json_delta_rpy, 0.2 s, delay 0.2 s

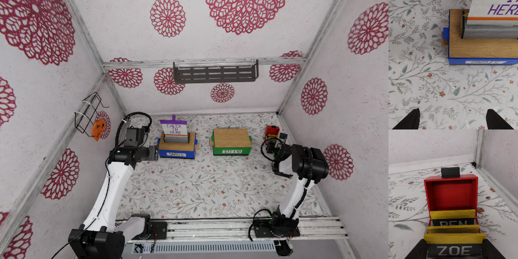R 462 -434 48, 94 -19 -27, -21 -98 -6, 57. L 297 278 229, 57 -5 -82, -9 -100 0, 72. Camera -115 52 888, 64 1 -77, -2 -100 -3

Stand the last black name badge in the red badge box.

{"right": {"position": {"x": 0.1, "y": 0.7, "z": -3.1}, "rotation": {"roll": -0.5, "pitch": 0.9, "yaw": 0.4}, "grip": 0.55}}
